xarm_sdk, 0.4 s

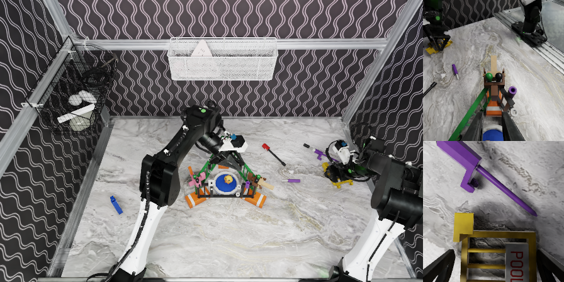R 426 -444 18, 45 15 -88, 27 -96 -2, 92. L 353 -31 175, -42 -75 -51, -87 49 -1, 23. Camera -125 56 891, 63 1 -78, 0 -100 -1
right.set_servo_cartesian([425.8, -444.0, 17.8, -178.7, -28.2, 15.2])
right.set_gripper_position(839)
left.set_servo_cartesian([352.5, -31.5, 175.2, -179.1, -59.6, -120.0])
left.set_gripper_position(213)

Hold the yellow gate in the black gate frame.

right.set_servo_cartesian([426.4, -447.5, 15.2, -180.0, -27.9, 14.9])
right.set_gripper_position(844)
left.set_servo_cartesian([352.4, -31.4, 175.0, -179.2, -59.6, -119.9])
left.set_gripper_position(223)
